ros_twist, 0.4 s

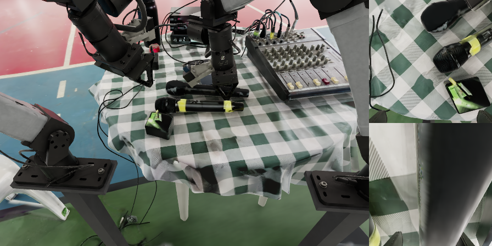R 304 -49 27, 4 -16 -99, 100 5 3, 53. L 201 180 134, 36 -20 -91, -50 -87 0, 89. Camera -252 0 412, 72 11 -68, 10 -99 -5

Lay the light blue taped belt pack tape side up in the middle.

right_twist: {linear: {x: 0.002, y: 0.005, z: 0.066}, angular: {x: 0.00, y: -0.01, z: 0.01}}
right_gripper: {position: 0.053}
left_twist: {linear: {x: 0.027, y: -0.011, z: 0.001}, angular: {x: 0.00, y: 0.00, z: -0.10}}
left_gripper: {position: 0.090}
